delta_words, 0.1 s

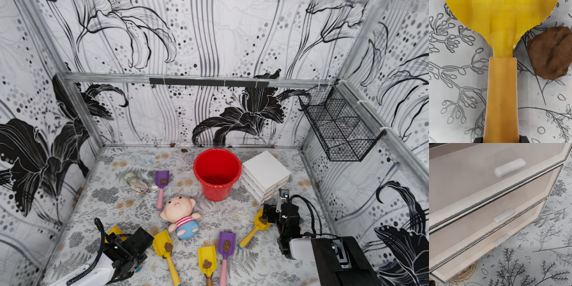R 294 822 425, 10 48 87, 100 -4 -9, 93. L -274 868 213, -17 95 25, 68 -7 73, 24. Camera 893, 2 73 69, 100 -3 0

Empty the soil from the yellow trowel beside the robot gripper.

R right 0 L left 14 down 4 near 4 tipnear 1 cw 1 tipleft 5 close 24
